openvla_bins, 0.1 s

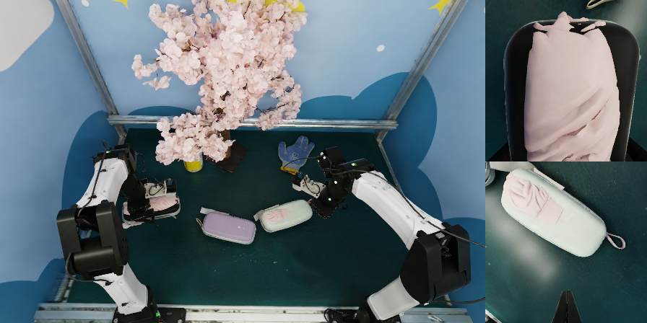R 230 150 852, -18 51 84, 61 -61 51, 0. L -298 152 869, 16 62 77, 28 72 -63, 83. Camera 885, 2 -62 -79

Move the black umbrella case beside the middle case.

128 128 128 128 128 128 0 139 129 127 128 127 129 203
